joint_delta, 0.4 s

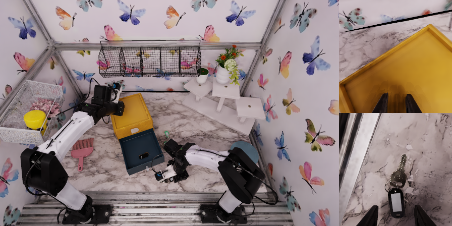R joints 46 92 49 -42 -13 -68, 160 -86 29, -12 22 -97, 92 40 -2, 45. L joints -16 95 84 -33 0 0, 451 186 237, 70 -18 -69, -25 -97 -1, 21. Camera -117 -62 893, 62 0 -78, 0 -100 0

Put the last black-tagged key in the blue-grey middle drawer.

R495518470550498498491 L503509485466503501499
